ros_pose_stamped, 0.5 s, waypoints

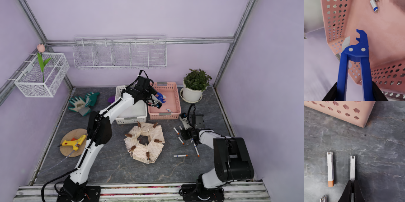R 331 -258 16, 53 22 -82, 38 -93 -1, 6. L 548 -77 128, 58 -48 -65, -31 61 -73, 48. Camera -136 -53 874, 64 -1 -77, -2 -100 0
right_pose: {position: {x: 0.3306, y: -0.2584, z: 0.0157}, orientation: {x: -0.936, y: -0.182, z: -0.294, w: 0.060}}
right_gripper: {position: 0.0060}
left_pose: {position: {x: 0.5477, y: -0.0771, z: 0.1285}, orientation: {x: -0.271, y: 0.867, z: -0.349, w: 0.228}}
left_gripper: {position: 0.0475}

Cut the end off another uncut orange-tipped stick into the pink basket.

right_pose: {position: {x: 0.3321, y: -0.2582, z: 0.0113}, orientation: {x: -0.936, y: -0.184, z: -0.295, w: 0.060}}
right_gripper: {position: 0.0000}
left_gripper: {position: 0.0463}
